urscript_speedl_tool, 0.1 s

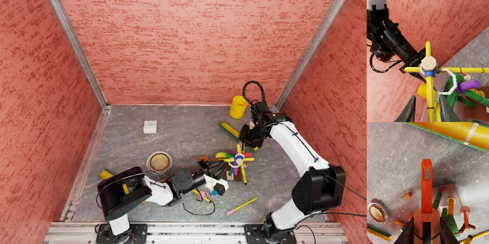R 277 709 460, -23 94 24, 85 32 -43, 28. L 165 682 330, 89 -10 45, 30 86 -42, 31. Camera 883, 1 77 63, 100 -1 0

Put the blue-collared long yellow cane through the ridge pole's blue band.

speedl(in_tool([0.000, 0.000, 0.000, 0.00, 0.00, 0.00]), a=5) # right
rq_move(255) # right
speedl(in_tool([-0.002, -0.001, -0.029, -0.01, -0.02, -0.03]), a=5) # left
rq_move(170) # left
